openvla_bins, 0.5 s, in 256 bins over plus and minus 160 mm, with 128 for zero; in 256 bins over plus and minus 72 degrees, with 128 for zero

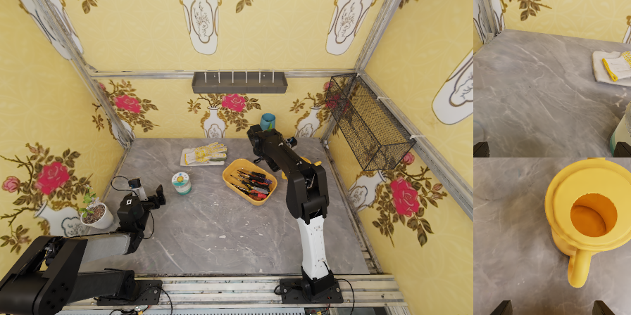R 193 19 846, 55 27 79, 40 74 -53, 58. L -368 135 792, -15 -53 83, 98 -16 8, 88. Camera 800, -1 -64 -77

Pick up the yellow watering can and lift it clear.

123 126 134 128 130 134 165 128 128 128 128 128 128 255
